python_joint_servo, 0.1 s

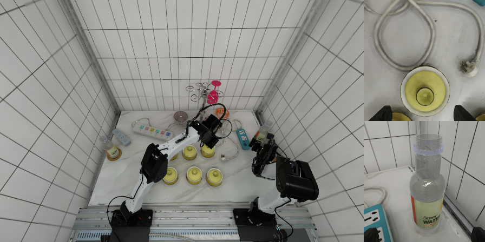R joints -15 94 22 62 10 2, 384 -440 128, 88 -42 -20, -43 -90 0, 91. L joints -48 129 122 -54 -1 0, 369 -112 149, 31 -35 -88, -75 -66 0, 63. Camera -98 47 896, 64 1 -77, -1 -100 -1
right.servo_j([-0.270, 1.646, 0.379, 1.074, 0.170, 0.033])
right.gripper.move(0.091)
left.servo_j([-0.845, 2.255, 2.131, -0.940, -0.009, 0.005])
left.gripper.move(0.063)

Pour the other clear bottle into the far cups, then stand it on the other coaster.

right.servo_j([-0.286, 1.728, 0.413, 1.157, 0.147, 0.027])
right.gripper.move(0.092)
left.servo_j([-0.846, 2.250, 2.078, -0.887, -0.013, 0.002])
left.gripper.move(0.062)
